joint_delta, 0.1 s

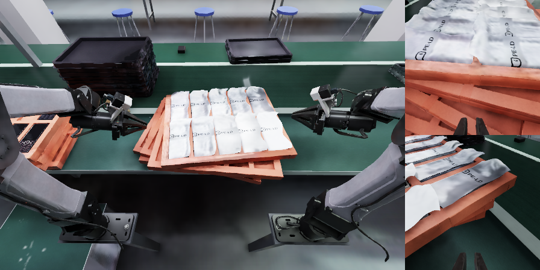R joints -32 98 59 -47 -68 -87, 336 -334 132, 53 77 -37, 83 -56 2, 10. L joints 10 92 53 -46 69 86, 291 205 134, 19 -91 -37, -98 -20 -1, 10. Camera -84 -8 561, 61 1 -79, 1 -100 -1

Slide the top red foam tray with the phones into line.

R498505500487486497499 L500504501485515510499
